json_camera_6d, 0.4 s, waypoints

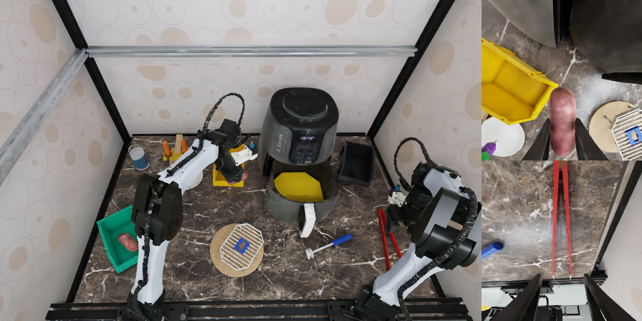R 517 229 851, -2 79 61, 100 6 -5, 60. L -17 56 921, 29 46 84, 54 65 -54, 33. Camera 884, 1 -63 -78
{"right": {"position": [0.517, 0.229, 0.851], "rotation": [0.074, -0.606, 0.792, 0.997, 0.060, -0.047], "gripper": 0.060}, "left": {"position": [-0.017, 0.056, 0.921], "rotation": [0.794, -0.604, 0.062, 0.536, 0.649, -0.540], "gripper": 0.033}}

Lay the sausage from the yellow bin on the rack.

{"right": {"position": [0.517, 0.229, 0.851], "rotation": [0.074, -0.606, 0.792, 0.997, 0.060, -0.047], "gripper": 0.060}, "left": {"position": [0.008, 0.112, 0.854], "rotation": [0.914, -0.207, -0.350, -0.064, 0.776, -0.627], "gripper": 0.029}}
